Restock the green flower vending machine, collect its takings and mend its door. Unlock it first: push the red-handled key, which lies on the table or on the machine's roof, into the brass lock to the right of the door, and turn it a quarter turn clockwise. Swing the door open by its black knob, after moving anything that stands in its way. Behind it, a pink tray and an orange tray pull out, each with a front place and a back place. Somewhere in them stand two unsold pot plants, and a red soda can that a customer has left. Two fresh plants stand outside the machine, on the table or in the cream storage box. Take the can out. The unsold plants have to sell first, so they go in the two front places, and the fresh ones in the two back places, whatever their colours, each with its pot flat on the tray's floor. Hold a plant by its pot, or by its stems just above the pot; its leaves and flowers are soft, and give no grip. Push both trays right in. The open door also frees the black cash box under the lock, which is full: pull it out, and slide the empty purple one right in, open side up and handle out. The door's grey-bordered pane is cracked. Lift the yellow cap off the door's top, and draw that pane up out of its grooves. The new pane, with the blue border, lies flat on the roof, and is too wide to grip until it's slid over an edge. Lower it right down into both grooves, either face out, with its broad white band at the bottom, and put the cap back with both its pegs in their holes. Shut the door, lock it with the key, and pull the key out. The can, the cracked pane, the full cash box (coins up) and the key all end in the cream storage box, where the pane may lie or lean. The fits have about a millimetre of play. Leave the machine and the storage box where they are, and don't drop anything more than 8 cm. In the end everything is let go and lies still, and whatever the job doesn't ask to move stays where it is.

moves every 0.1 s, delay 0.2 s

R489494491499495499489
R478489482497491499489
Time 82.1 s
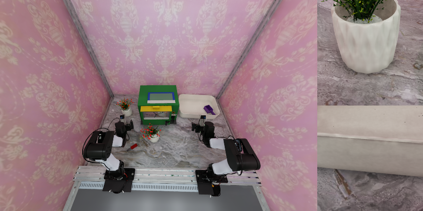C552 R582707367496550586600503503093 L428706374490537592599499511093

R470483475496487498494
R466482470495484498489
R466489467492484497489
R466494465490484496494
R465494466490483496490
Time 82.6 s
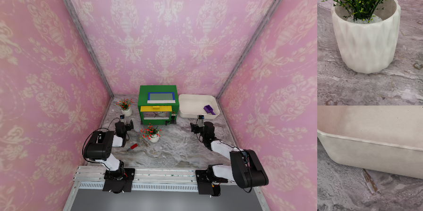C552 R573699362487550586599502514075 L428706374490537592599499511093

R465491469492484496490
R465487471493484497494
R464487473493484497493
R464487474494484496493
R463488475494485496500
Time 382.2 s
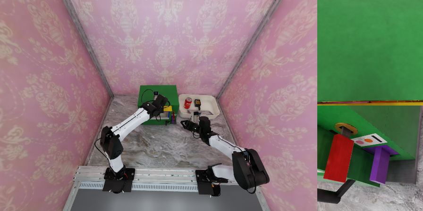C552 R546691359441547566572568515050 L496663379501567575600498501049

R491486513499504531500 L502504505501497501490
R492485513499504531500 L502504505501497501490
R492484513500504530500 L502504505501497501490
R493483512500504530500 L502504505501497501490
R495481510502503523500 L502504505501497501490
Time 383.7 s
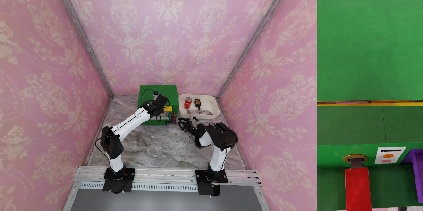C552 R540693367430506571502600494050 L496663379500567574600499501049

R501494504504502503500 L502504505501497501490
R501496504503501502500 L502504505501497501490
R501497503503501502500 L502504505501497501490
R500497502503501501500 L502504505501497501490
R500496501504500501500 L502504505501497501490
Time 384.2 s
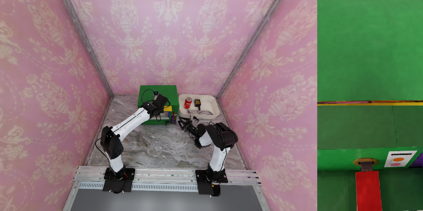C552 R540691367431503572499600495050 L496663379500567574600499501049

R500496500504500501500 L502504505501497501490
R500496500503500501500 L502504505501497501490
R500496500503499501500 L502504505501497501490
R500496500503499501500 L502504505501497501490
R500497499503499501500 L502504505501497501490
R500497499503500501500 L502504505501497501490
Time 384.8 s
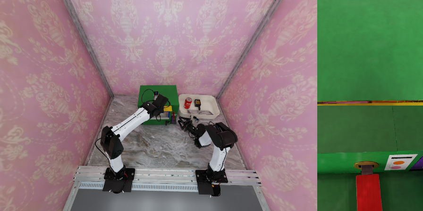C552 R540691368431502573498600495050 L496663379500567574600499501049

R500497499503500501500 L502504505501497501490
R500497499503500501500 L502504505501497501490
R499497499503500501500 L502504505501497501490
R499497499503500501500 L502504505501497501490
R500497499503500501500 L502504505
R501497499503500501500 L502504505
R500497499503500501500 L502504505501497501490
R500497499503500501500 L502504505501497501490
R500497499503500501500 L502504505501497501490
R500497499503500502500 L502504505501497501490
R493497501502500500500 L502504505
R485497503 L502504505
R480497505 L502504505
R481497507 L502504505
R487499509 L502504505
R494502508499504500500 L502504505
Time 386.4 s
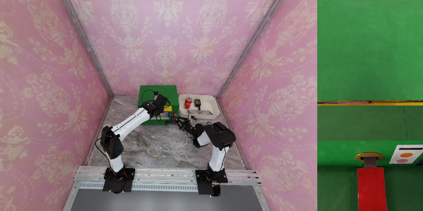C552 R535690368429501571499600498050 L496663379500567574600499501049

R496504508498504500500 L502504505
R496505507498503500500 L502504505
R493504507498503500500 L502504505
R492504506 L502504505
R492504506 L502504505
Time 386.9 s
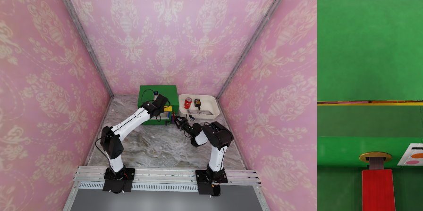C552 R531689369430499571498600499050 L496663379500567574600499501049

R495505506498502499500 L502504505
R498505506497502499500 L502504505
R500505505497502499500 L502504505
R500506504497502499500 L502504505
R500506504497502499500 L502504505
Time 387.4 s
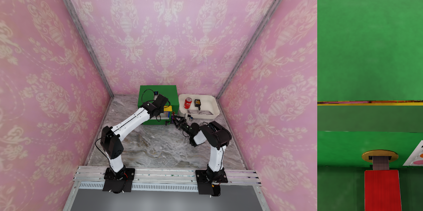C552 R529689370430498571498600501050 L496663379500567574600499501049

R500506504497502499460 L502504505
R500507504497502499460 L502504505
R500507502496501499478 L502504505
R500503502498501500486 L502504505
R500503502498501500486 L502504505
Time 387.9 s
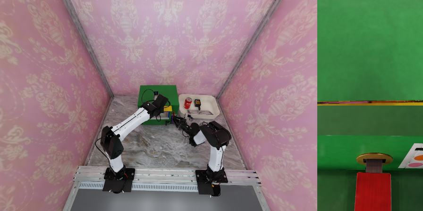C552 R529690371431499572498600499024 L496663379500567574600499501049

R500503502498501500486 L502504505
R500503502 L502504505
R500503502 L502504505
R500503502 L502504505
R500503502 L502504505
R500503502 L502504505
R500503502 L502504505
R500503502 L502504505
R500503502 L502504505
R500503502498501492490 L502504505
R500503502499501484490 L502504505
R500504502498501477490 L502504505
R501505502498501473490 L502504505
R501505502499501471490 L502504505
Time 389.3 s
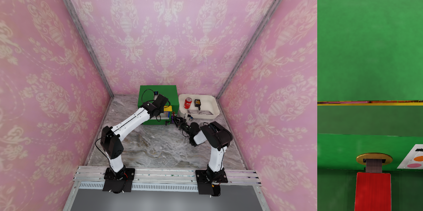C552 R529690371431504572505600500024 L496663379500567574600499501049

R501506502499500470490 L502504505
R502505502499500469490 L502504505
R502505502499500469490 L502504505
R502505502500500469490 L502504505
R503504502500500469490 L502504505
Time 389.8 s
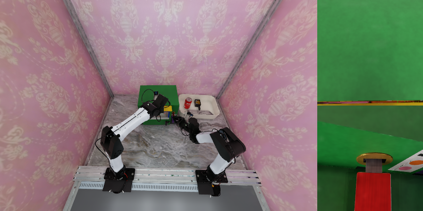C552 R529691371436526572536593499024 L496663379500567574600499501049

R503504502499500469490 L502504505
R503504502499500469490 L502504505
R504503502499500469490 L502504505
R504503503500500469490 L502504505
R504502503500500470490 L502504505
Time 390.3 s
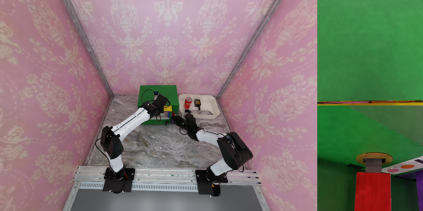C552 R528692371449546572566575499024 L496663379500567574600499501049

R505501503500500470490 L502504505
R505501503500500470490 L502504505
R505501503500500471490 L502504505
R505501503501500471490 L502504505
R505500503501500471490 L502504505
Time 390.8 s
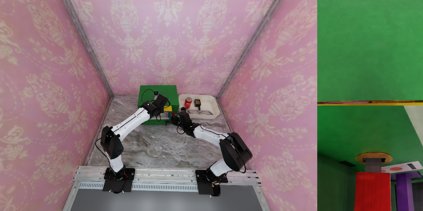C552 R529693371468562572588548498024 L496663379500567574600499501049

R505500503501500471490 L502504505
R505500503500500472490 L502504505
R505499503500500472490 L502504505
R505499504500500472490 L502504505
R505499504500499480490 L502504505
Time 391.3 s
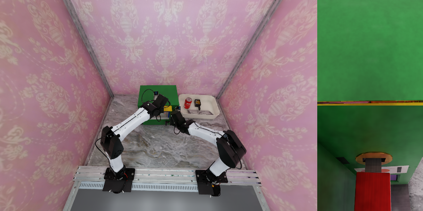C552 R529694371490568572598517498024 L496663379500567574600499501049

R504499503500499489490 L502504505
R502499503500499495490 L502504505
R502499503500499496490 L502504505
R503499504500499496490 L502504505
R503498504500499496490 L502504505
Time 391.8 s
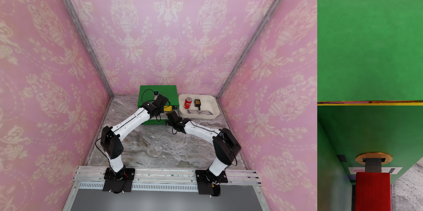C552 R530694371504569572600497498024 L496663379500567574600499501049

R503499504500499496490 L502504505
R503499503500499496490 L502504505
R502499498500499498490 L502504505
R502499492500499501490 L502504505
R502500487499500503490 L502504505
R502501481499500504490 L502504505
R503500472498500503490 L502504505
R504500463497500501490 L502504505
R505500455495499500490 L502504505
R506500453495499499490 L502504505
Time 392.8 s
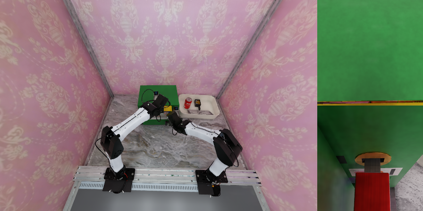C552 R530694370502567575600502496024 L496663379500567574600499501049

R507500458495499499490 L502504505
R513505459494501497490 L502504505
R517509469494502496490 L502504505
R521511477493503494490 L502504505
R522511485493503493490 L502504505501498501529
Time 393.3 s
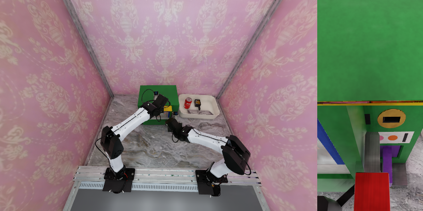C552 R526691358496565576600506500024 L496663379500567574600499501049

R521511487494503493490 L502504505501498501529
R521511487494503493490 L501503504500498501520
R521510487494503493490 L499497500
R519509488494503493490 L497495497
R516508490495502493490 L497496497
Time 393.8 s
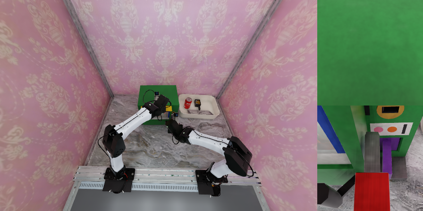C552 R526692355496566575600507500024 L497665381498566575600498503077

R526503492495502494490 L497499496
R537496494496501494490 L498498497
R544488495497501496490 L499498498
R532489497498499497490 L499497499
R528491496497497497490 L500497499
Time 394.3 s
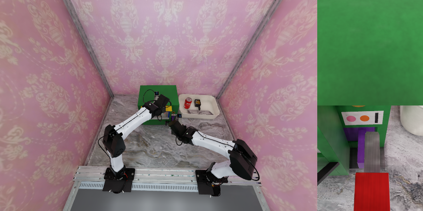C552 R533692352501568573600503496024 L496665380497567575600499504077

R529495495495496496490 L500497500
R536493494494496496490 L500497500
R528494495495496497490 L500497500
R525494495495495497490 L500498500
R526497496495494497490 L500498500
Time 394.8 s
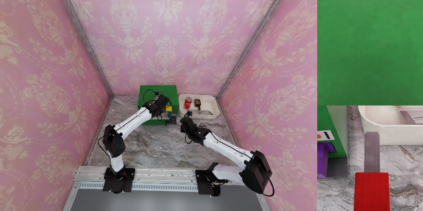C552 R549684352505567574600502491024 L496665380497567574600500504077

R534496498494495497490 L500498500
R525496497495494498490
R521497503495493498490 L500492498
R522500509495492498490 L500485497
R528498516495493499490 L499480495
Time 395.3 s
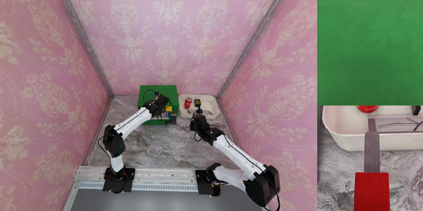C552 R565678352509567573599501488024 L496665380497567574600500504077

R519496514497493500490 L499484495
R511495520498491501490 L496487493
R510497527498491501490 L494487491
R516499535498492501490 L494482490
R511497531500493502490 L495484491
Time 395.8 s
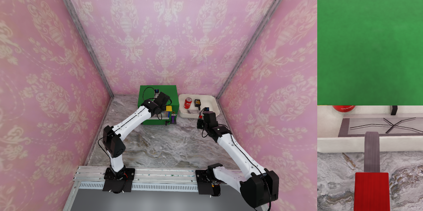C552 R579679355511571570599498487024 L497658379499566575600499503077

R509494534502492502490 L486488486500501501500
R510493537503492502490 L476493480
R516494544503493502490 L469496475500502501500
R512495536503493502490 L476498482
R511495536503492502490 L476503484500503501500
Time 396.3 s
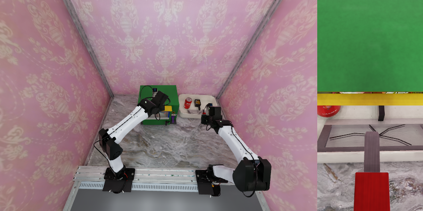C552 R587681363511574566599497487023 L494653376499566575600499502077

R512494537503492502490 L476508485499504501500
R519495544503493502490 L471513481498505501500
R513496537502494502490 L478507486499504500500
R513498536502493502490 L479503486500505499500
R514497537502493502490 L479505485500505499500
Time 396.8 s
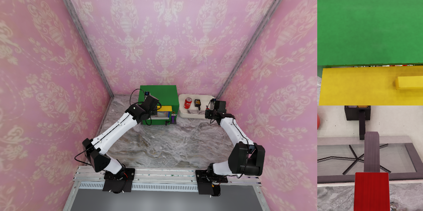C552 R599682376512575565599497486023 L480651366500565576600500500077

R520499542502494502490 L474510480498506500500
R515501533501495502490 L480509485499505500500
R514504532500494502490 L480507484499506500500
R514505534500494502490 L479510483499506500500
R520507541500494503490 L473512479498506501500
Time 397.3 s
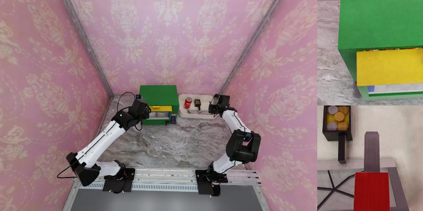C552 R609683387512575565599497486023 L470649359503563578600499497077

R518518539498495503490 L482509485498505500500
R513528536496494503490 L494508493498505500500
R504527528496494503490 L504513499496505501500
R499531525496494503490 L505517502495504502500
R497534525496494503490 L504516502495503501500
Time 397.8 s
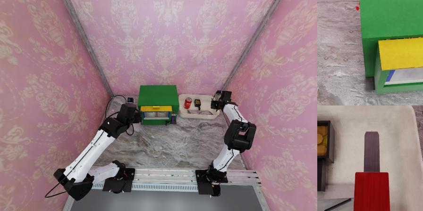C552 R618686399512575564599496486023 L460647353506560579600498494077

R497538528496495503490 L503516502496502501500
R496543529496495503490 L503513502496501501500
R495544528496495503490 L502508502
R496540526497496503490 L501501502
R495527523499496502490
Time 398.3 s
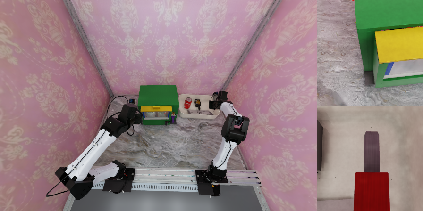C552 R621699407511580559599497487023 L461651353507564577600499492077

R494523519501496502490 L500498501
R493520517501496502490 L500498501
R494517515502496501490 L500498500
R494519514502496501490 L500498500
R494519513501496501490 L500498500
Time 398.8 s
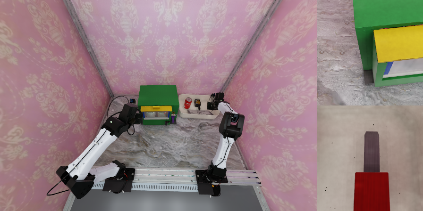C552 R621710412509583556599497487023 L462652353507565576600499491077

R494520513501496502490
R494520510500496502490
R494518510501496502490
R494515511502496502490
R494515512502496502490
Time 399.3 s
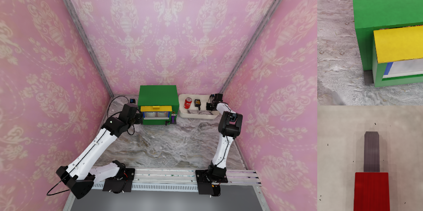C552 R621715413509583556599497487023 L462652353507565576600499491077

R494519511501496502490
R494520509500497502490
R493516509500497502490
R493511509501496502490
R493508509502496502490
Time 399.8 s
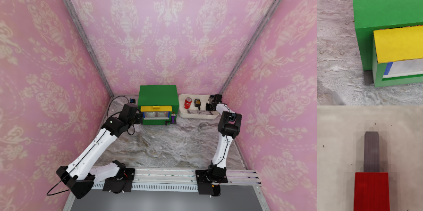C552 R622717414509582556599497487023 L462652353507565576600499491077

R494507509502496502490
R494508509501496501490
R494509508501497502490
R494508506501497502490
R494506504500497502490
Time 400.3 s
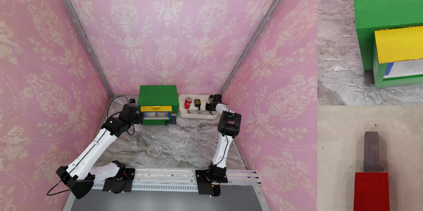C552 R622718415509582556599497488023 L462652353507565576600499491077

R495502503
R497499502
R498498500
hold
hold
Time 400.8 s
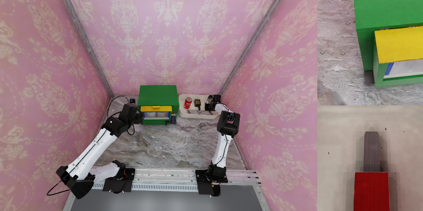C552 R620720417507582557599499490023 L462652353507564576600499492077

hold
hold
R500500499500500500518
R500500499500500500518
R500500499500500500514
hold
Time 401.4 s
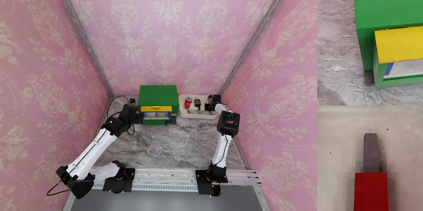C552 R620720417506582557600499490033 L462652353507564576600499492077

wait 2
R500488495
R500477490
R499466486
R498455483
R498446480
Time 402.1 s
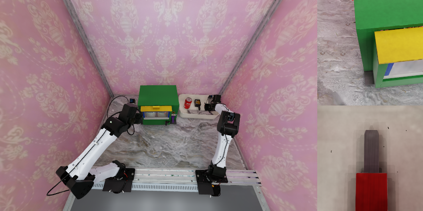C552 R620720416506582557600499491040 L462651353507564576600499492077

R498446474502500500500
R499448462503499500500
R500449454504499500500
R503448451506500500500
R504444453508500500500
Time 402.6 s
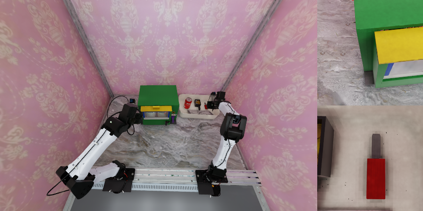C552 R618703410506580560600499492040 L462651353507564576600499492077

R503444455509499500500
R501446455509498500500
R500449454508498501500
R499452452507498501500
R499469466504499501500
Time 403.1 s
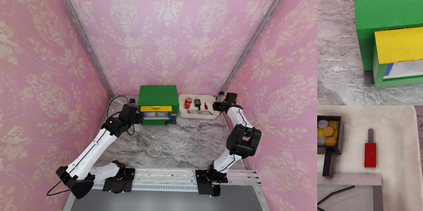C552 R618681392506573568600499493040 L462651353507564576600499492077

R498487479
R498503490498499502500
R499511493496500502500
R500509493496500502500
R501507494497500502500
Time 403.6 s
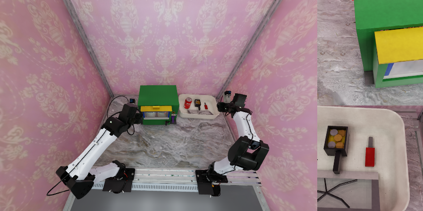C552 R617667382505567574600498494040 L462651353507564576600499492077

R501506495
R502504497
R501502499
hold
hold
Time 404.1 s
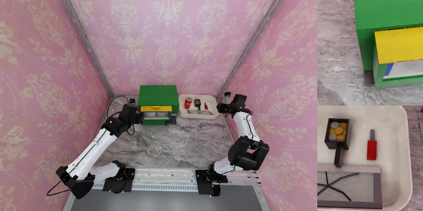C552 R617669380504569572600500494040 L462651353507564576600499492077

hold
hold
hold
hold
hold
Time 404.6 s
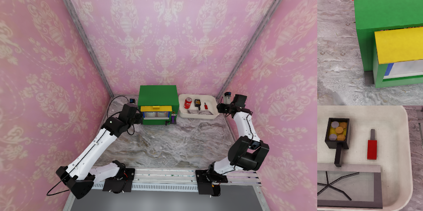C552 R617669380504569572600500494040 L462651353507564576600499492077

hold
hold
hold
hold
hold
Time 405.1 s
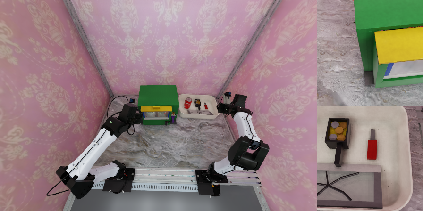C552 R617669380504569572600500494040 L462651353507564576600499492077

hold
hold
hold
hold
hold
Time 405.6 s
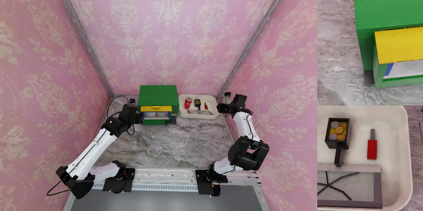C552 R617669380504569572600500494040 L462651353507564576600499492077

done
